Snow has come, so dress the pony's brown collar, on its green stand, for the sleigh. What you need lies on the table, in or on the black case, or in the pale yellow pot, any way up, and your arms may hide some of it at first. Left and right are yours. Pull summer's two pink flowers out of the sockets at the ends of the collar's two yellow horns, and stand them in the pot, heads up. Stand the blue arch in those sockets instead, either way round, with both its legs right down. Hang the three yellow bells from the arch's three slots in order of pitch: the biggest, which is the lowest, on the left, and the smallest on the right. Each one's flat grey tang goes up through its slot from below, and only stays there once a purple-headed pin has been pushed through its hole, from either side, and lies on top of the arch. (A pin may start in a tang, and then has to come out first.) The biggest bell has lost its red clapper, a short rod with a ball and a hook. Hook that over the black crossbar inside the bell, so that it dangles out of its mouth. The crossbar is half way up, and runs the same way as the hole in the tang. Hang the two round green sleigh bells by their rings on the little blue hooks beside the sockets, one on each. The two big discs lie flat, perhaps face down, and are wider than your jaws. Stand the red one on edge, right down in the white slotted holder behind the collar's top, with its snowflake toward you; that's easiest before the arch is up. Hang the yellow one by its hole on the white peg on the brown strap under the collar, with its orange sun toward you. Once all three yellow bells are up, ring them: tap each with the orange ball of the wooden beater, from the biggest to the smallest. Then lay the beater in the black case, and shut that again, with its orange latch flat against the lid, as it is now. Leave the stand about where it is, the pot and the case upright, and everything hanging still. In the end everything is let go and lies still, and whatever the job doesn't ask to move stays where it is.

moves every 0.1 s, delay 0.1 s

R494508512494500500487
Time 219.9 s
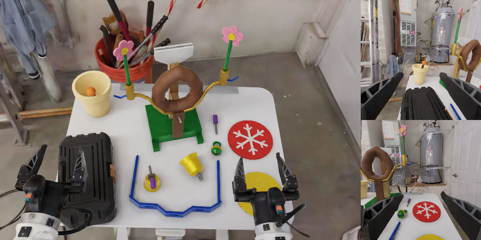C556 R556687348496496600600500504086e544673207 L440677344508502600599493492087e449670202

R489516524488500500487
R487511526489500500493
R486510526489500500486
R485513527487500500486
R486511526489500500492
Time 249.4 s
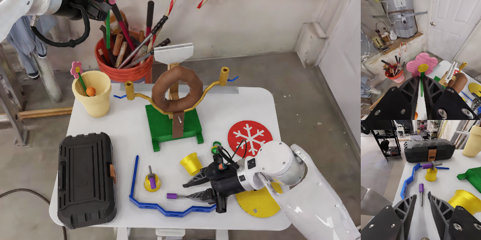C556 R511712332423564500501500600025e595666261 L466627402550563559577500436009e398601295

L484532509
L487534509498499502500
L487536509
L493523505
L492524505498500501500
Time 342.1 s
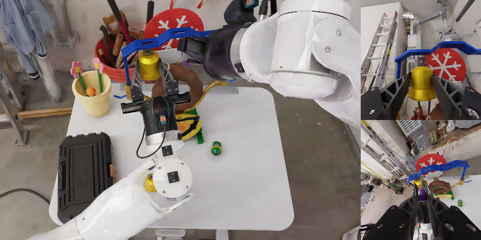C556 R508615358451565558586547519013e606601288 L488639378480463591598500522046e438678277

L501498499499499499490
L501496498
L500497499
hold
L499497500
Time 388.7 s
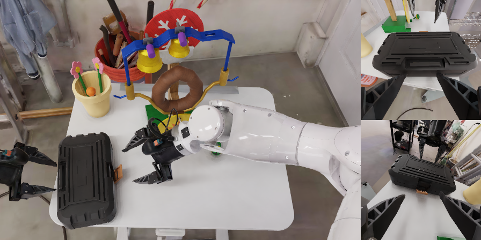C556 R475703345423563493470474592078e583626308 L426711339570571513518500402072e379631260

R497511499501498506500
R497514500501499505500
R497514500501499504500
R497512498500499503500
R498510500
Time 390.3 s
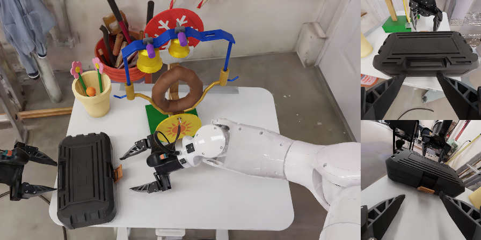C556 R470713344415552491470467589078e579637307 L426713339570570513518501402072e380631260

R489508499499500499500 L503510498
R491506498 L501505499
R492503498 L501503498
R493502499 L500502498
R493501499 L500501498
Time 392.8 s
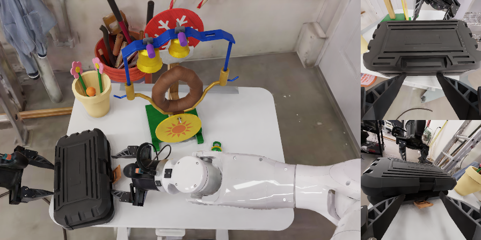C556 R463706342419553527510468594078e586641301 L425713337570570512517500402073e380631260

L492493501
L492493501
L494495502
L496497502
L497498502
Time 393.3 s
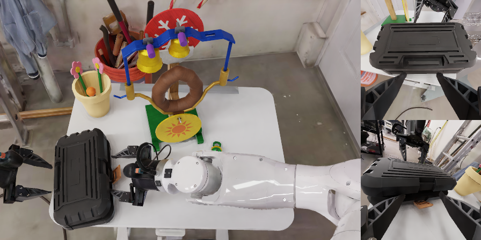C556 R462705342419553527510468594078e586641301 L423711337570570512517500402073e379630259

L497498502
L497499502
L497499502
L497499502
L498499501
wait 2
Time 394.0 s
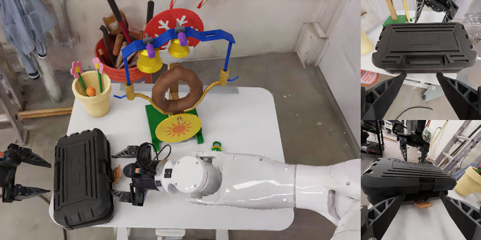C556 R462705342419553527510468594078e586640302 L422711338570570513518500402073e379629258

hold
hold
R492485500500501501500 L493481499
R483470500 L487462498
R474460499 L484454499
R473461500 L486457495
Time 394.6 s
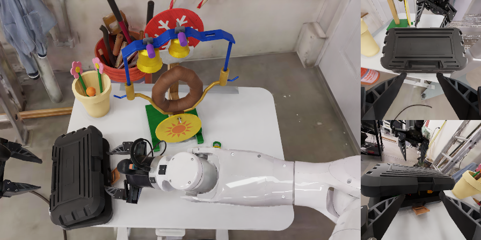C556 R457696342420553528512468594078e583640303 L418699337570571513518500402073e378624255

R470466500 L485463488
R467469500e478504511 L485468483
R466477498e475508510 L487478476
R467483497 L488485471
R476490498 L492493475
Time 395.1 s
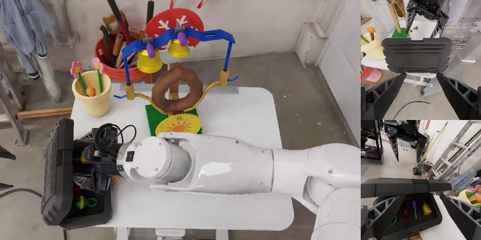C556 R441683341419552527511468594078e573640309 L410683326570571513518501402073e376612245

R479493498 L492495475
R479496499 L491495470
R480496497 L490496471
R479499497 L496499485
R474502497 L500501496e501493503
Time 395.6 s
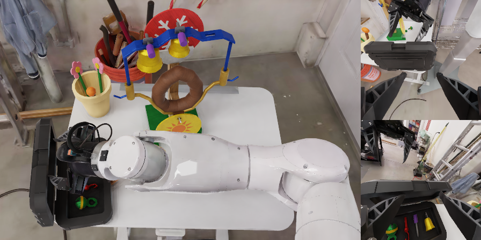C556 R430680340419552528511468594078e563641311 L406681315569571513518501402073e378602237

R474504496 L502501499e500495505
R476504496e477510499
R501499496e501506497
R524492494
R523493497
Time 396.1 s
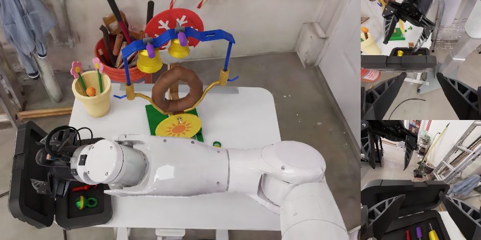C556 R427679338419552528512468594078e558642312 L406681315570571513518500402073e378600238

R522497498498495497500
R530502502496491493500
R530503508497494494500
R528505507497493494500
R533509506496491491500
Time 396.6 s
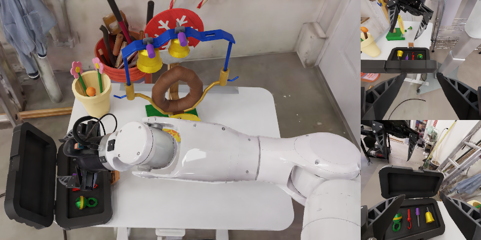C556 R440680337421560514497473596078e569635312 L406681314570571513518500402073e378600238

R529506511497493492500
R528506509497493493500e509488500
R529508508496492493500e508489499
R527506510497493494500
R516504507499496496500
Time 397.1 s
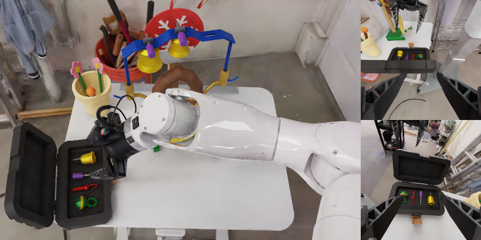C556 R454683341429570499479480596078e574627312 L406681315570571513518500402073e378600238

R513504505498497496500
R514505503498496496500
R514504505499497496500
R512504503498497497500
R510503503499498497500 Le500496504
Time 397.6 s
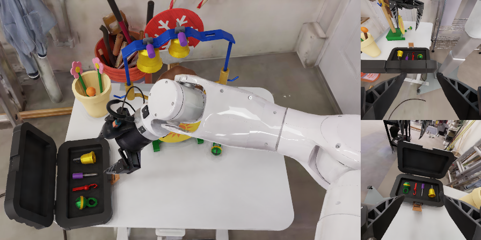C556 R460684343433574492472485595078e575624313 L406681315570571513518500402073e378600238

R509503503499498497500 Le501496504
R509503502499498498500
R508503503499498498500
R508503502499498498500
R505502502
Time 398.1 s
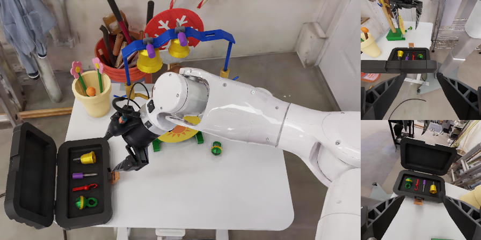C556 R464685344436576489469487594078e575622313 L406681314570571513518500402073e378599238

R503502500
R502501500
hold
hold
hold
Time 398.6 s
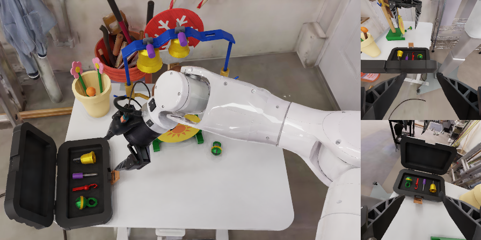C556 R465685344436576489468487594078e575622313 L406681315570571513518500402073e378599238

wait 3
L512492507499500507466
L524484514497500514466
L533486517498502516460
L534495517499503516475
L533506515499503514487
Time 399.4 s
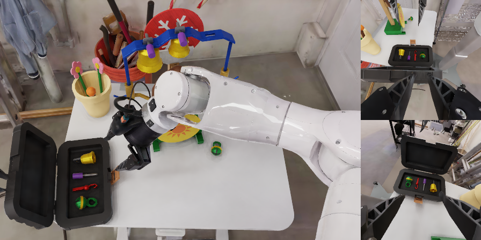C556 R465685344436576489468487594078e575622313 L416677321551586509518499402021e378602241

L530514515499502514500
L523513511499501510500
L522515509499501508500
L520522510498500510500
L521519507498501507500
